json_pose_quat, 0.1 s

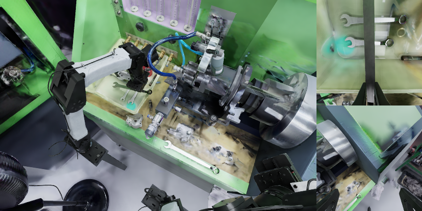R 206 -389 450, 65 -49 -59, -61 -80 0, 95. L 347 157 103, 0 -2 -100, 99 13 -1, 14. Camera 45 -152 853, 34 23 -91, 56 -83 0
{"right": {"position": [0.206, -0.389, 0.450], "rotation": [0.145, 0.843, -0.285, 0.432], "gripper": 0.095}, "left": {"position": [0.347, 0.157, 0.103], "rotation": [0.007, 0.658, 0.753, -0.010], "gripper": 0.014}}

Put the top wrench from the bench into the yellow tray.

{"left": {"position": [0.347, 0.156, 0.100], "rotation": [0.009, 0.659, 0.752, -0.010], "gripper": 0.000}}
